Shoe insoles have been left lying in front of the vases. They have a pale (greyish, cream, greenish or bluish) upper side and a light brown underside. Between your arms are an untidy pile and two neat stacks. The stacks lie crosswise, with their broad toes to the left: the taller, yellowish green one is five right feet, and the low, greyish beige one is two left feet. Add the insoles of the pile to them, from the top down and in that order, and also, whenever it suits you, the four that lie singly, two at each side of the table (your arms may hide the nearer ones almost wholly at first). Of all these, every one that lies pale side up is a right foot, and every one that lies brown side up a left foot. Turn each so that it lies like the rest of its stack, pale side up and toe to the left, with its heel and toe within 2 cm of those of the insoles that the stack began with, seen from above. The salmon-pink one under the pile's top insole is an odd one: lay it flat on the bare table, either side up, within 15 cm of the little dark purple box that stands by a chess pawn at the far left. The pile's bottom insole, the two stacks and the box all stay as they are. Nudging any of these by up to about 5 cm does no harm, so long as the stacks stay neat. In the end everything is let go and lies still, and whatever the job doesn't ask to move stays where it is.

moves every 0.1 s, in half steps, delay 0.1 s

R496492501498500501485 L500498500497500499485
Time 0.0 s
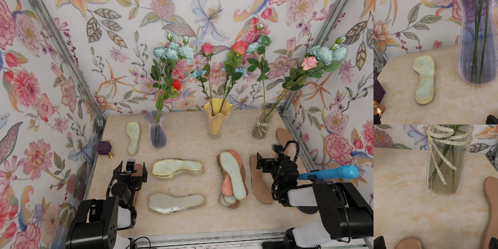C549 R592697375500528596600493502094 L432691360494510599598520504094

R491484501495498503485 L499498498494500499485
R482458498489496505491 L498490494487498499491
R472428497487494509500 L499484491482498498500
R457402485478494514500 L498484482472498494500
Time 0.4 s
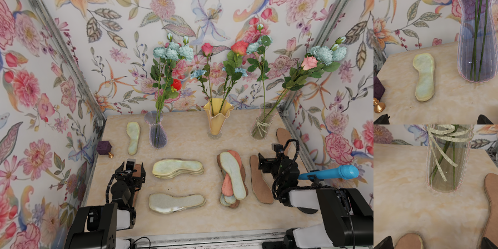C549 R591694374499531595600494503079 L433689359494512599598520504079

R450406468465492516500 L496498476460496493500
R440420446448492515500 L496516464445496489500
R438434431436492516500 L497528456435496488500
R425446413422494513500 L496534443423494486500
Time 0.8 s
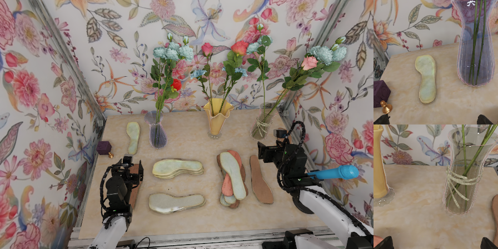C549 R582670373491535593600501510079 L433680356494521598598519502079

R423452398415498509500 L495536431415492484500
R414474377406500500500 L494534415406490481500
R412500367401504491500 L494532401399488481500
R423544362402508479500 L495532388397488479500
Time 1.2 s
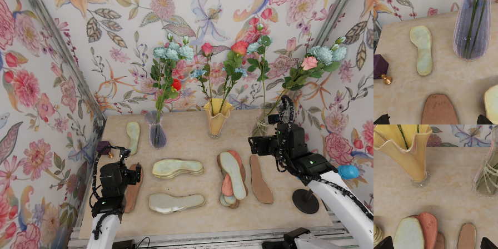C549 R564653363480560577598511517079 L432677350494551586599514498079

R438564363410514469500 L498536381397488479500
R473566386432516466500 L501536389412488484500
R495550412453518469500 L505530403429492487500
R520526446476518478500 L504522426453494490500
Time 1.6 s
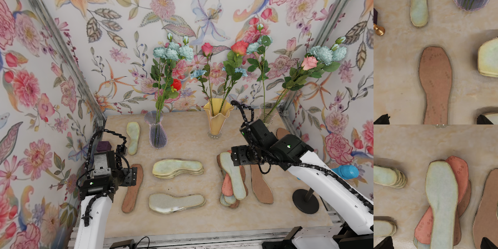C549 R548660346486588546598507517079 L432678339496582557600506498079

R524504472488516486500 L502514448472494494500
R520494487497510492500 L499506469485494496500
R514490493498508494500 L498498482492496498500
R511490495501506494500 L498494489494496499500
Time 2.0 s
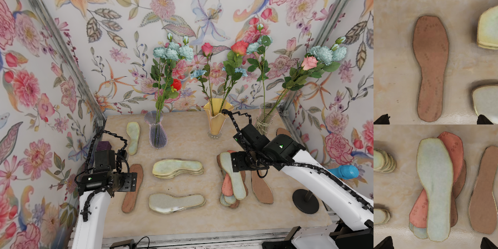C549 R549663342494592539599502511079 L432681332498590544600503499079

R509490496501504494500 L496494493
R508494497 L495494496
R506496498 L496498498
hold
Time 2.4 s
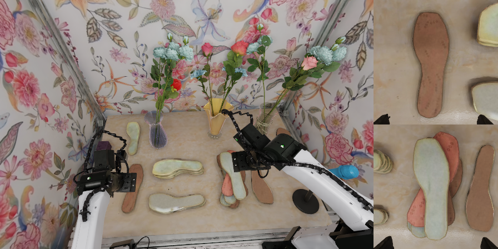C549 R550662341496592540600500509079 L432680331498590543600502500079

hold
hold
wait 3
R476506525512502511500
R455510551524504522500
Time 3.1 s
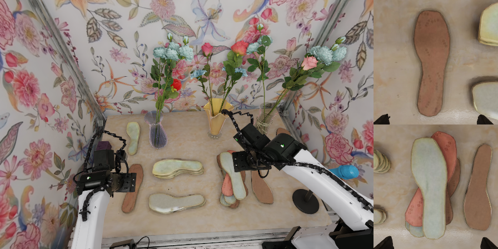C549 R551662341497592540600499509079 L432680331498591542600502501079

R452560551524506522500
R461606538519506518500
R481640510512506511500
R494642494511504509500
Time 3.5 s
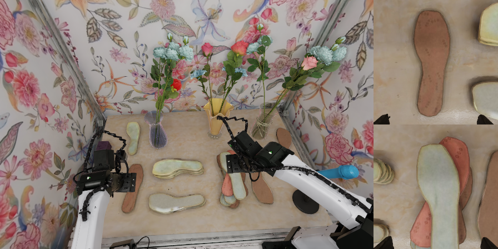C549 R547676345494590544600503507079 L432680331498591542600502501079

R504620488510504508500
R509600489507502507500
R503562498507502507500
R501538502506502506500
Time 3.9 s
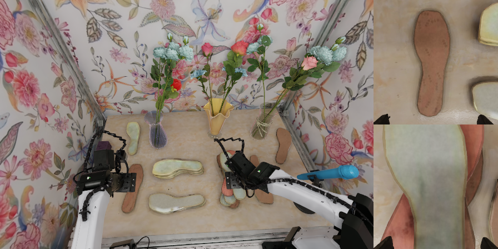C549 R550698340497591541600500507079 L432680331498591542600502501079

R497514507506502506500
R498508504505502504500
R503508501
R503510498
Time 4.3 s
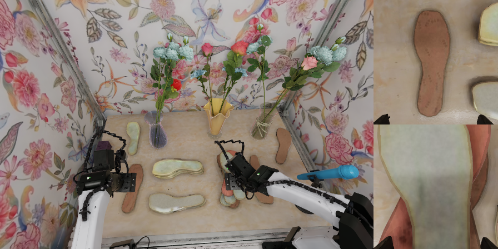C549 R549700341496590543600502506079 L432680331498591542600502501079

R505512497
R505512497
R505510497
R502504499
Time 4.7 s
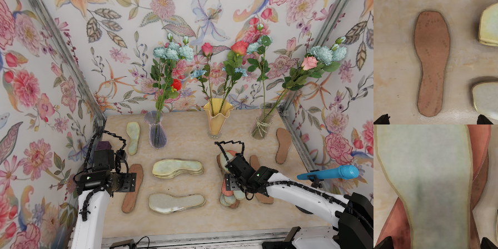C549 R549702340496590543600502506079 L432680331498591542600502501079

R500500500
hold
hold
hold
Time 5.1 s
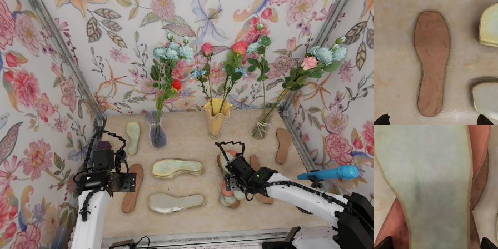C549 R549702340496590544600502506079 L432680331498591542600502501079

R502498499501500502460 L495502532514504503500
R502498499501500502460 L491504566527508504500
R500496500501500502478 L485554575524508503500
R500496500500500500485 L482606567513510501500
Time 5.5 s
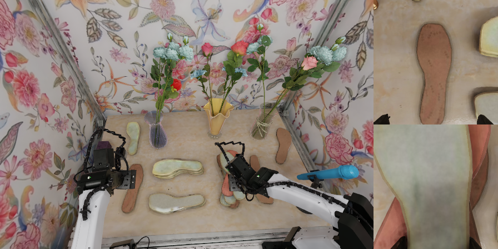C549 R549702340496590544600502506054 L431680336497587549600504500079

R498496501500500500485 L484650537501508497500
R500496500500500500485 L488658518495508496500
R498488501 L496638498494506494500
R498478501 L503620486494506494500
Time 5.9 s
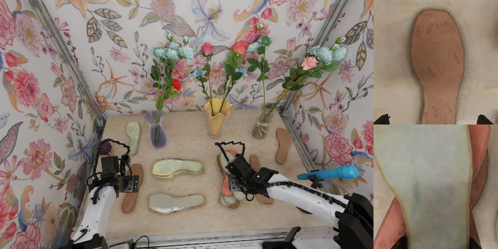C549 R550702340496590544600502506054 L428704339498590543600502499079

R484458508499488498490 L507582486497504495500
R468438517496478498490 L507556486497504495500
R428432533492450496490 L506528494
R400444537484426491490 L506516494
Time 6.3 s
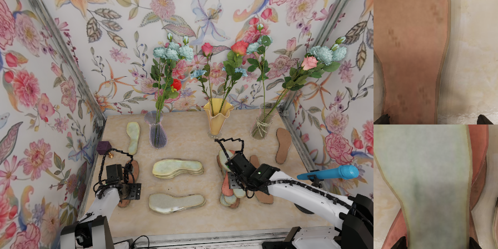C549 R547695342494589544599502510054 L428717337500592539600501498079

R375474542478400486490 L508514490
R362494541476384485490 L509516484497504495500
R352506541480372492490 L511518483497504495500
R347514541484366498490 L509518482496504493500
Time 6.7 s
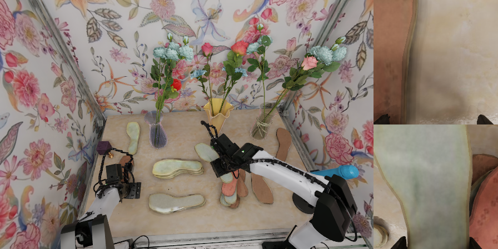C549 R527688352481592533586500551054 L428717338500591541600502498079

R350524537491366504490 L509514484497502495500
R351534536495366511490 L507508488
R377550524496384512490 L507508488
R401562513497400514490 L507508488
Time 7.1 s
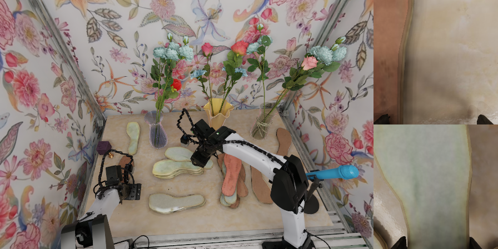C549 R503691363466593515542501591054 L428718337501591542600501497079

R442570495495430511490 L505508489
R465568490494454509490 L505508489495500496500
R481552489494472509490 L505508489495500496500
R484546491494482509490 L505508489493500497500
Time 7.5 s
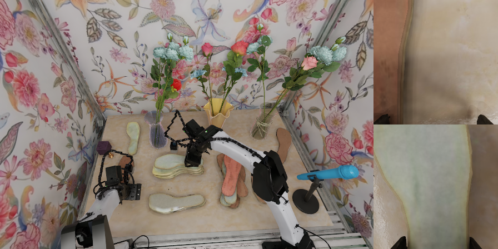C549 R495699365461592504512501599054 L428718337501591542600500497079

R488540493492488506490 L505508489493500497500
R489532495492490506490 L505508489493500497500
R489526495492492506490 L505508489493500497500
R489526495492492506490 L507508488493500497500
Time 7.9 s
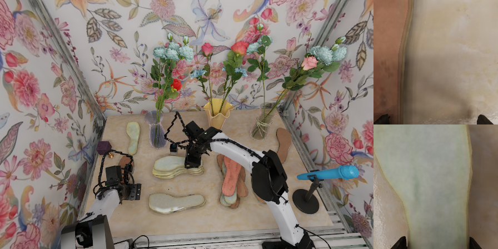C549 R494701364460591503508501600054 L428718337501591542600500497079

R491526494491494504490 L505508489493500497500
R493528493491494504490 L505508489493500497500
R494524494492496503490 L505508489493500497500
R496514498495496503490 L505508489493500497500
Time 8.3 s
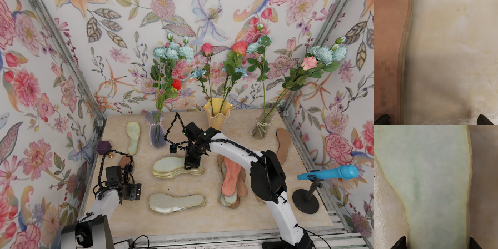C549 R493704364459591500506503600054 L428718337501591542600500497079

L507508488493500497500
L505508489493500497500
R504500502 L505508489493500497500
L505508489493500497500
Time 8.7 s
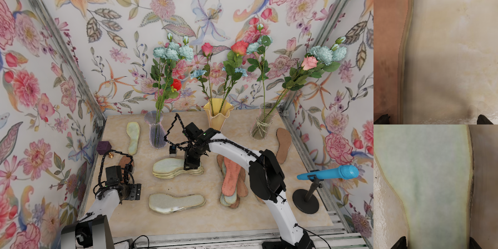C549 R493704364457590498505505600054 L428718337501591542600500497079

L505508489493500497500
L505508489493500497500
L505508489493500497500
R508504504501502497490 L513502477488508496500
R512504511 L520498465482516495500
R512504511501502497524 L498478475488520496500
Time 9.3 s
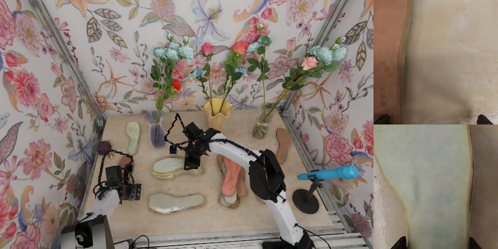C549 R493705364457590498505505600054 L429718337501591541600501495079

R510502508501502497524 L475460488496522498500
R505504504501500497519 L435464495503510501500
L406470507511502505500
R502490499499502498500 L421496504507498503500
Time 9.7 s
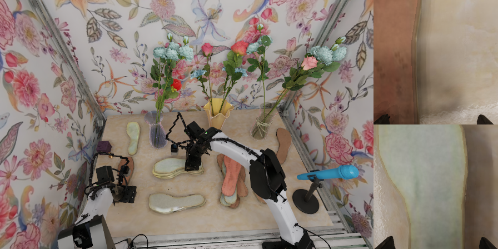C549 R494705365457590498506504600077 L423716333505592538600498491079

R503478501 L447520499501500502500
R506446501496516508500 L479524502500504500500
R507416503492528520500 L495520503501506502500
R517388501482552541500 L498510504
